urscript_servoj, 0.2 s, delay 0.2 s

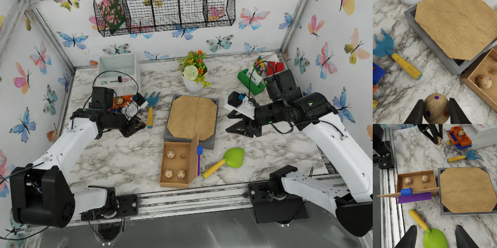R joints 20 54 60 -61 -37 -40, 168 -136 264, 22 73 -65, 95 -30 -1, 49. L joints -11 72 49 -38 28 36, 270 175 150, 33 -54 -77, -82 -56 4, 33. Camera -170 22 860, 51 -3 -86, -9 -100 -3
servoj([0.3490, 0.9511, 1.0521, -1.0722, -0.6447, -0.7042]) # right
rq_move(122) # right
servoj([-0.1938, 1.2585, 0.8478, -0.6585, 0.4948, 0.6312]) # left
rq_move(167) # left

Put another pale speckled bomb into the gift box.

rq_move(120) # right
servoj([-0.4797, 1.3017, 0.7764, -0.5786, 0.6615, 0.8738]) # left
rq_move(179) # left
